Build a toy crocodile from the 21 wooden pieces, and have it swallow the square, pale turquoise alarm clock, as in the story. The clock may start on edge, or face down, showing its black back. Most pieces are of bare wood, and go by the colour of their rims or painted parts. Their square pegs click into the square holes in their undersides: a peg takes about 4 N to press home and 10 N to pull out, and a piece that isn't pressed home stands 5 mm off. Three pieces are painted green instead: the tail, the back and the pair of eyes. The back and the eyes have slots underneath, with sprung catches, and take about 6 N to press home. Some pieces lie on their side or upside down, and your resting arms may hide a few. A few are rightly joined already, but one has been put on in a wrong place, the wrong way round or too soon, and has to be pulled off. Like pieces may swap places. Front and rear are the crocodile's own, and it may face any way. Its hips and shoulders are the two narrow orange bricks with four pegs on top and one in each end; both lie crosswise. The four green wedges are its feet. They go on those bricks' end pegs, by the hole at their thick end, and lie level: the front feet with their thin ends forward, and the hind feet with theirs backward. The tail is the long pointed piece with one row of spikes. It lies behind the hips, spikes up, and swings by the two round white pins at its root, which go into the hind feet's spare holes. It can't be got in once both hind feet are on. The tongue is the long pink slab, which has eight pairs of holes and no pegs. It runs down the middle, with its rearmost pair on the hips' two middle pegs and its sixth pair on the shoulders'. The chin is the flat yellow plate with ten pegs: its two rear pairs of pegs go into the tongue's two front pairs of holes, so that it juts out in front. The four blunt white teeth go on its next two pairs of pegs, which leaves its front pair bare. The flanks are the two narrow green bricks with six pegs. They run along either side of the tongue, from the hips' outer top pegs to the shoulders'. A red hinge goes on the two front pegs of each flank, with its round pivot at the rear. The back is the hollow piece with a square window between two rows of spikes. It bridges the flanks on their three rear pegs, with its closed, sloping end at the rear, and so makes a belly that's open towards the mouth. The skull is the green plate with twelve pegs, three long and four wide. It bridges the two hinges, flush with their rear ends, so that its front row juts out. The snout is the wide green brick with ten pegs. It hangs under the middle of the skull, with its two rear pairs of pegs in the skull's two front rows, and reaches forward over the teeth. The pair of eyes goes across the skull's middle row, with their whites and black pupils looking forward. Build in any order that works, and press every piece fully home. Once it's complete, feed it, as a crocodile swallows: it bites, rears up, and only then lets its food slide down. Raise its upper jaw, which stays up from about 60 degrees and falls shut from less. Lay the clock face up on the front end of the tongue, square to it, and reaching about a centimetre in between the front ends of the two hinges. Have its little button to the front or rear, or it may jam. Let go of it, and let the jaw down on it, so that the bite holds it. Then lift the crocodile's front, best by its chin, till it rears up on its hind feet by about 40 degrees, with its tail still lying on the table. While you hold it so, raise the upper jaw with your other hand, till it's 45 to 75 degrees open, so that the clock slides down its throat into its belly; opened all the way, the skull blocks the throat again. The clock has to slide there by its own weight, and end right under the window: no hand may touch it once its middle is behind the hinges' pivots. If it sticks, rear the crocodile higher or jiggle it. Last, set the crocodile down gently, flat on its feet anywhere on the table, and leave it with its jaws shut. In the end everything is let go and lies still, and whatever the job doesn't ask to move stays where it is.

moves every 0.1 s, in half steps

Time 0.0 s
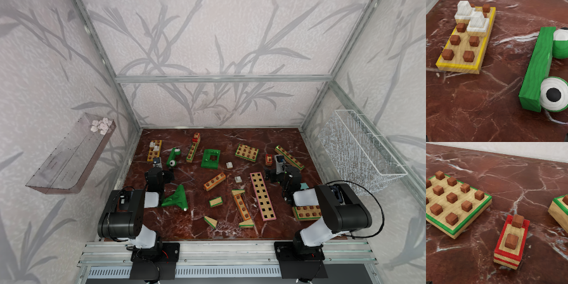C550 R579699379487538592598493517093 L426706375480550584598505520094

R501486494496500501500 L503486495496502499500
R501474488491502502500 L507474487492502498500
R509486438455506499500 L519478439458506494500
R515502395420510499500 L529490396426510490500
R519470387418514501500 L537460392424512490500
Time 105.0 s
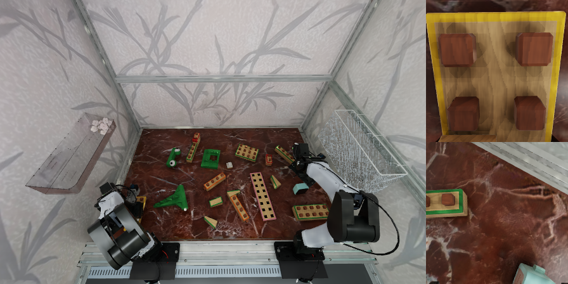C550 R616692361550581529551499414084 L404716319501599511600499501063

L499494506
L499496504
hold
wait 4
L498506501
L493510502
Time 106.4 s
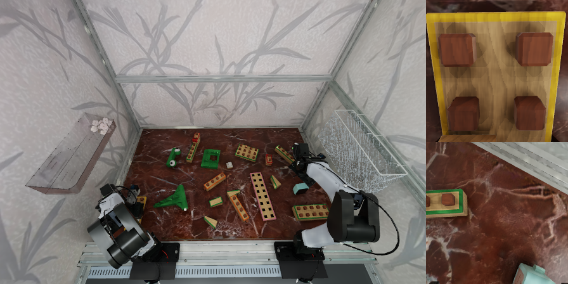C550 R616692361550581529551499414084 L403719320500599513600500501063

L500500500
hold
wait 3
L500500500500500500522
L500498500501498502522
L500486498501498502520
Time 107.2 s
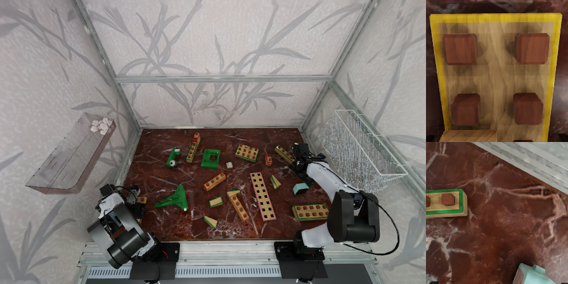C550 R616692361550581529551499414084 L403718320500599513600500501083

L499474498
L510448484495498497500
L521426472490496491500
L529410480490490491489
L540410487489486493489
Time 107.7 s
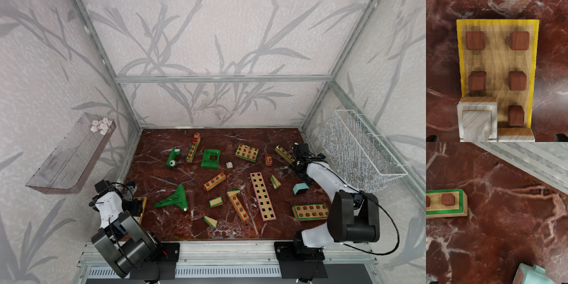C550 R616692361550581529551499414084 L404707320499599514600500502077

L560426515495492495478
L575440539500498498484
L594458562509516498487
L604468579515528497495
L618478590521540497500
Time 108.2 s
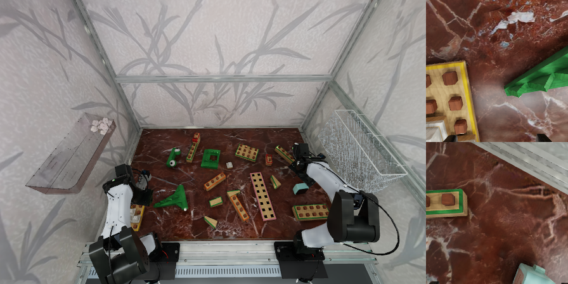C550 R616692361550581529551499414084 L422698330504598518599498485054

L626482599524548494500
L631484604527552492500
L635484607525554490500
L638484603526556488500
L642484602526558486500
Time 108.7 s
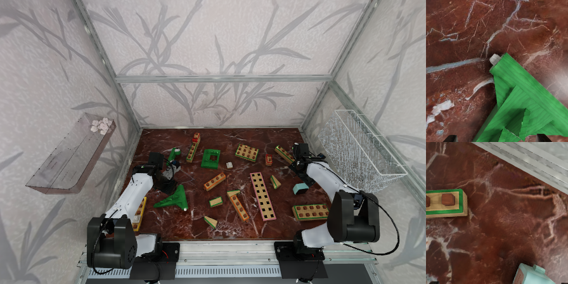C550 R616692361550581529551499414084 L449697346519596522585496447054

L643484598524560485500
L646484595524564485500
L647486591523566483500
L646488585521568482500
L645490580519568482500
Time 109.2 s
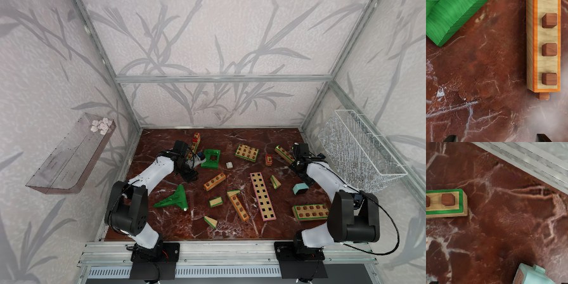C550 R616692361550581529551499414084 L476698363537591519556494417054

L646490577517568481500
L644492576515564481500
L643496574513562481500
L636512574510548484500
L631526573509536488500
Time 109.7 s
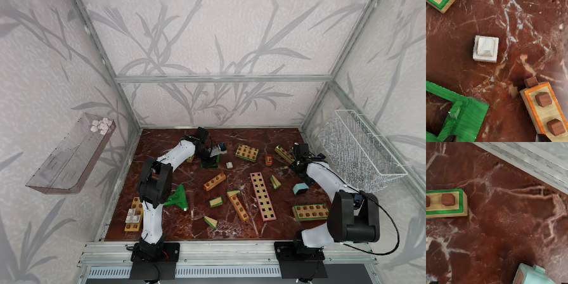C550 R616692361550581529551499414084 L504698382552585511523499403054

L610544557506522493500
L592554543503512497500
L557548518500506498500
L537536509498504500500
L522516503
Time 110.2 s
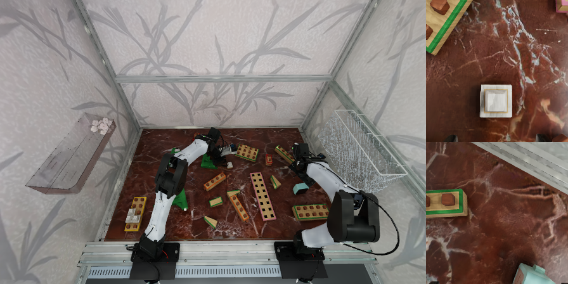C550 R616692361550581529551499414084 L516708388553584507515499401054

L517506506
L514504501
L515504499
L515506499
L515504499
L513506499
L508504500
